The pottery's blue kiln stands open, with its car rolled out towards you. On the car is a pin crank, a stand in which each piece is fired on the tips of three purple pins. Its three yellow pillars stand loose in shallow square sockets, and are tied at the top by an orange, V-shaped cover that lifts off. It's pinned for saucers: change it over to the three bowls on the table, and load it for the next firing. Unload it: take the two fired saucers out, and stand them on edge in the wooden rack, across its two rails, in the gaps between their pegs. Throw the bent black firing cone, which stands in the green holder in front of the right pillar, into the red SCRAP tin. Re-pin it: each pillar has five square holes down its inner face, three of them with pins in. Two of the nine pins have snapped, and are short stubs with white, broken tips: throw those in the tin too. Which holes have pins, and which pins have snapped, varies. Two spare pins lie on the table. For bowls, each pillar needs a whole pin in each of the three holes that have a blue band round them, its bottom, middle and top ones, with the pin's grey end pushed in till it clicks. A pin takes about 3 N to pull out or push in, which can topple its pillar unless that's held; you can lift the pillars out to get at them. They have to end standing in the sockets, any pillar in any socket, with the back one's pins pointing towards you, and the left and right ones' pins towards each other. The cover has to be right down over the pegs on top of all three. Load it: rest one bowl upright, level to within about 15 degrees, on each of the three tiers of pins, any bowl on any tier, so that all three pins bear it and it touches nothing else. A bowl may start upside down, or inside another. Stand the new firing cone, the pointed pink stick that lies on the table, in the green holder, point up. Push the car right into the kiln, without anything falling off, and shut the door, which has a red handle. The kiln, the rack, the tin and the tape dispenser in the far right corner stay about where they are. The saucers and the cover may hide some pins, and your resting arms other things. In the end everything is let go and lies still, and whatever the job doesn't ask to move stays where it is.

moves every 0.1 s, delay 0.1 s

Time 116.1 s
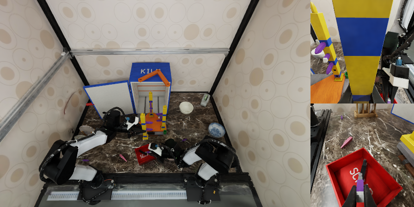C550 R487714325411542518521502598009 L482674344599516502501504400022

R495496504501503503491
R495496503501502503491
R496497502
R496498501
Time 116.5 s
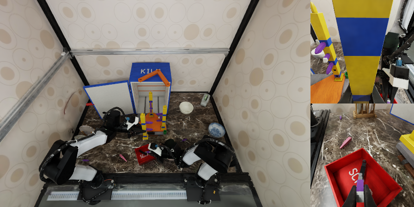C550 R487715325411542520522501597009 L482674344599516502501504400022

R496498501
R496499501
R496499501
R497499501
R497499501
R497499501
R496498501
R496498501
R496499501
R496498501
R496498501
R496498501
R496498501
R496498501
R497499501
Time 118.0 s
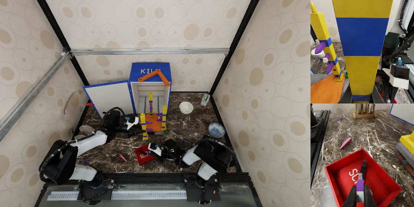C550 R486714325411541520522501597009 L482674344599516502501504400022

R498499502
R498498502
R499498501
R499498501
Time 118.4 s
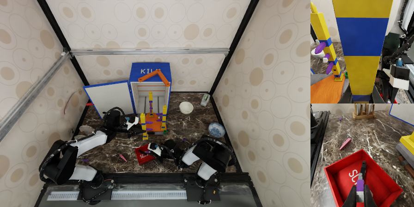C550 R486714325411541521523501597009 L482674344599516502501504400022

hold
R499499501500500500517
R499499501500500500517
R499499501500500500514
hold
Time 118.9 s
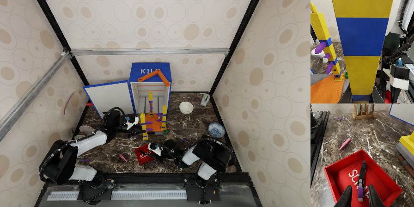C550 R486714325411541521523501597024 L482674344599516502501504400022

hold
hold
hold
hold
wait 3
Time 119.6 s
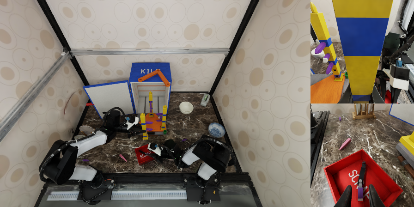C550 R486714325411541521523501597025 L482674344599516502501504400022

hold
hold
R509487501501500499500
R518475501501500498500
R521469500502500497500
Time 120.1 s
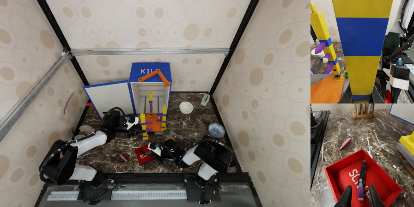C550 R487712325411541521524501597025 L482674344599516502501504400022

R529480503501499492500
R537498504499498485500
R539508504498498482500
R540510502499496481500 L500496500500498500490
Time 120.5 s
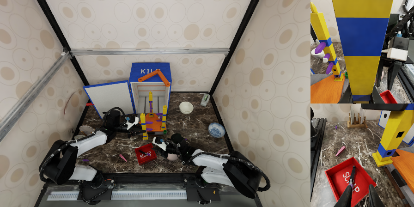C550 R493700330412538527527496596025 L482674344599516502501504400022

R541511502500495481500 L500491501500496500490
R544510505501495481500 L500487501500494500490
R531509499500494486500 L500489502500494500490
R529508497500492485500 L501484502499491500490
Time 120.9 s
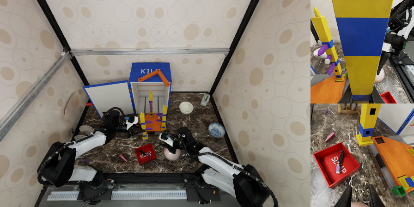C550 R508699336421552532530488595025 L482672344599516504503505400022

R532508500500491484500 L501479502498487501490
R533504504501493485500 L501476503498486501490
R534507504501491483500 L500467504499481500490
R532513500500489480500 L499463508497477500490
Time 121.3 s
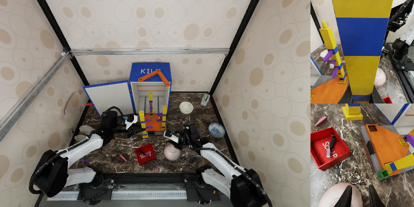C550 R517699340428561533527482594025 L482666343598515511510506401022

R524513497499490484500 L499469509497480500490
R523515497499489483500 L498462512498478500490
R525517498498489480500 L498459514498476500490
R521514500498491483500 L498465512498479500490
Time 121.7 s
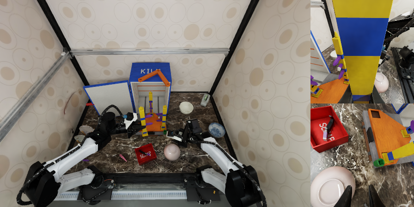C550 R526701343438573528516477596025 L483657341595516528528504404022

R524515501497490483500 L496459512500477499490
R527517501495488482500 L494457514499474499490
R523515501495490485500 L494464512499478499490
R526516501493487485500 L492472512500484499490
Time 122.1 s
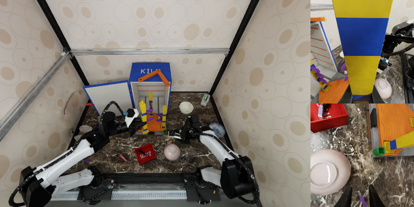C550 R533705346448583523505476597025 L484647341589517543543504410022

R529517500491485485500 L491484512500488499490
R533519502488483486500 L494490510500492499490
R531518499488482488500 L496487507502494498490
R526515494488483491500 L497485506503496497490
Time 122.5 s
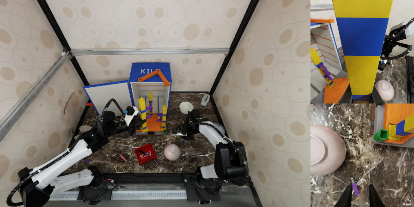C550 R542709351458590513491482598025 L483645342585520550550503413022

R517510489490487494500 L498484505503496497490
R513508488490488496507 L498484505503496497490
R512508488490490498507 L498484505503496497490
R513509490489491498500 L498484504503497497490
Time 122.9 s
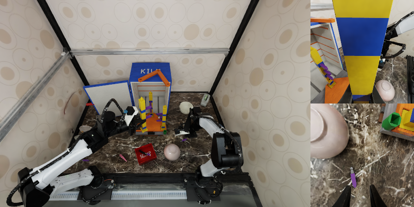C550 R547711353463593505480487597028 L483645343584520550551503414022

R512509489490492498500 L498484504503497497490
R510507488490492499500 L498484504503497497490
R509506488490493499500 L498484504503497497490
R510506488489493499500 L498484504503497497490
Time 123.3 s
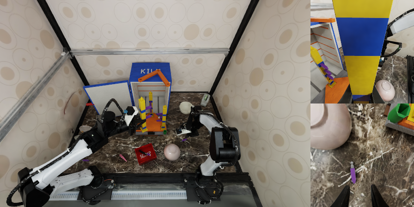C550 R550713354465594498473492596031 L483645343584520550551503414022

R508506487490494499500 L498484504503497497490
R506505485491495500500 L498484504503497497490
R504504484491497500500 L498483504503497497490
R502503485492498500500 L499483504503497497490
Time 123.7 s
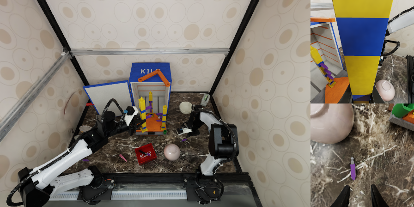C550 R552714355466594495469494595031 L483645343584520551551503414022

R502503485492498500500 L499486503503497497490
R502503485492498500500 L499490502502498498490
R501503485492498501500 L500492502
R501503486492499501500 L500491501
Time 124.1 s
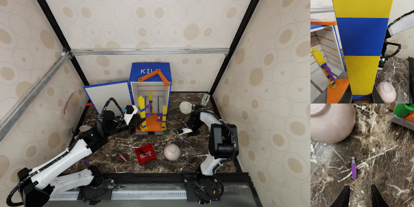C550 R553714355467594494469495595031 L483643343583519552553503415022

R501503486492499501500 L500492501
R501503486492499501500 L500491501
R501503486493499501500 L500491501
R501503486493499501500 L500491501
R501503486493499501500 L500492501
R501503486493499501500 L500491501
R501503486493499501500 L500492501
R500503487493499501500 L500492501
